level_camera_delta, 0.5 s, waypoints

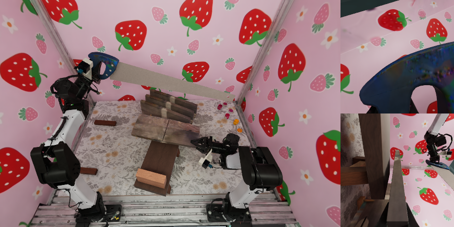R 118 701 408, -98 -1 21, 0 -100 -5, 19. L -324 356 623, 43 -44 78, 84 52 -17, 27. Camera 871, 0 75 66, 100 0 0

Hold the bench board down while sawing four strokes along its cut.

R500498502501502500481 L500500500499500499473
